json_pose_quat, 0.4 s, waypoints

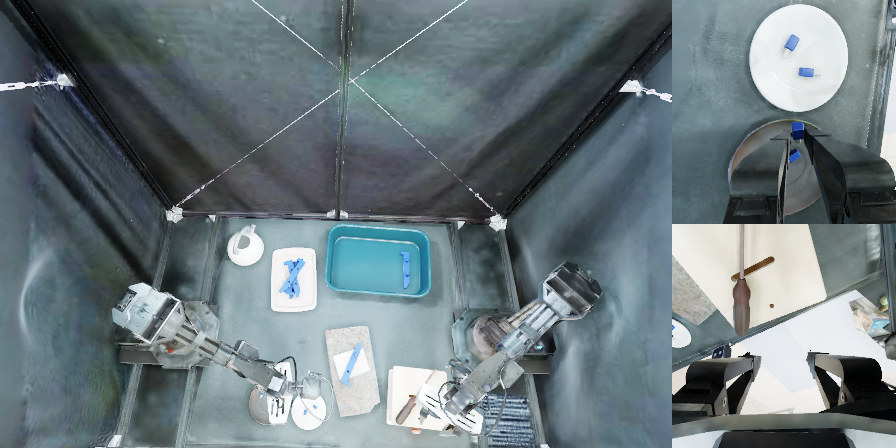R -236 -240 202, -32 17 -93, -48 -88 0, 45. L -185 127 64, -22 -22 -95, -97 -3 23, 8. Camera -219 19 1258, 45 -1 -89, 2 -100 2
{"right": {"position": [-0.236, -0.240, 0.202], "rotation": [0.045, -0.952, 0.244, 0.180], "gripper": 0.045}, "left": {"position": [-0.185, 0.127, 0.064], "rotation": [0.154, 0.718, -0.679, -0.004], "gripper": 0.008}}

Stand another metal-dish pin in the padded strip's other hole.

{"right": {"gripper": 0.046}, "left": {"position": [-0.142, 0.048, 0.077], "rotation": [0.342, 0.635, -0.669, 0.179], "gripper": 0.001}}
